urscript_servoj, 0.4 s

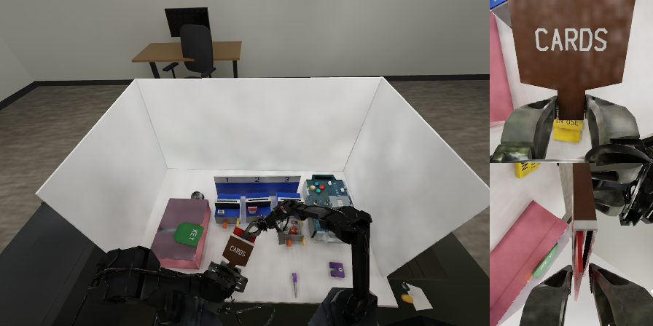R joints 27 26 21 -104 -76 -75, 253 73 193, -44 84 -32, -57 1 82, 15. L joints -82 -12 70 59 41 72, 147 127 124, 57 -3 -82, -34 -92 -21, 30. Camera -123 36 1010, 69 4 -72, 3 -100 -3
servoj([0.4641, 0.4584, 0.3623, -1.8126, -1.3233, -1.3156]) # right
rq_move(197) # right
servoj([-1.4263, -0.2142, 1.2200, 1.0309, 0.7100, 1.2572]) # left
rq_move(141) # left

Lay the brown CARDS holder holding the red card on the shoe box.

servoj([0.3782, 0.4541, 0.2504, -1.8866, -1.4058, -1.2185]) # right
rq_move(194) # right
servoj([-1.4200, -0.2310, 1.2252, 1.0210, 0.7145, 1.2628]) # left
rq_move(194) # left
